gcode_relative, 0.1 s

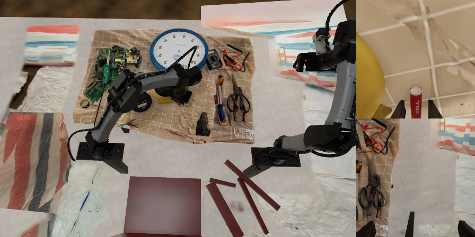R 278 -444 304, 47 1 -88, 1 -100 0, 93. L 260 42 14, 0 0 -100, -38 -93 0, 27. Camera -256 22 1000, 40 2 -92, 4 -100 -1

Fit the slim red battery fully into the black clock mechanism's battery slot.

T2 G91 G1 X-0.2 Y0.1 Z-0.8 A0.0 B0.0 C0.0 S0.0
